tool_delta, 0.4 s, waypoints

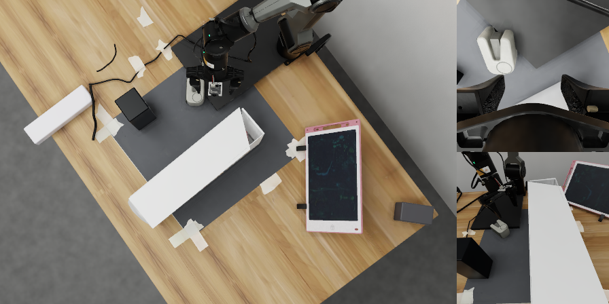R -34 1388 324, -3 95 -33, 100 2 -5, 76. Camera 1483, 0 99 11, 100 0 0

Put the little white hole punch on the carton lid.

R513448520500500500499
